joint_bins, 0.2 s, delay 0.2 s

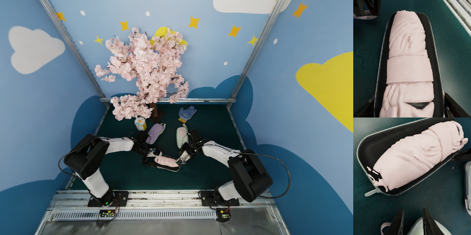R joints 31 88 42 -21 -28 -111, 240 -94 54, 8 57 -82, 58 65 50, 27. L joints -26 105 47 -21 48 75, 213 56 27, -24 -72 -65, -96 29 3, 80. Camera -52 -54 803, 63 -2 -78, -1 -100 2

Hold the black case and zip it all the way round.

127 125 124 130 128 134 78 128 128 128 128 128 128 111
